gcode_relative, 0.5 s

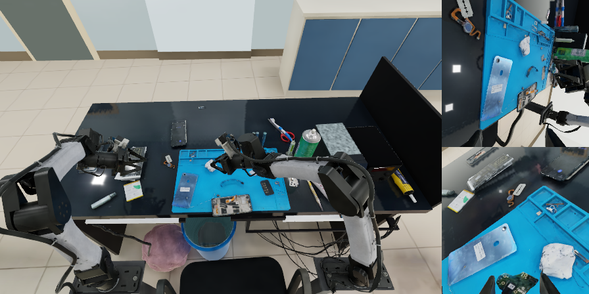R 383 50 109, 31 83 -46, 81 -49 -33, 35. L 355 333 150, 24 -80 -55, 11 -54 84, 49. Camera -126 17 821, 64 1 -77, -1 -100 -2

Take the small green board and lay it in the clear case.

T1 G91 G1 X-14.4 Y29.3 Z13.5 A18.5 B-7.7 C6.6 S32.1
T2 G91 G1 X-13.5 Y-104.6 Z2.8 A-17.0 B-4.0 C1.2 S50.2
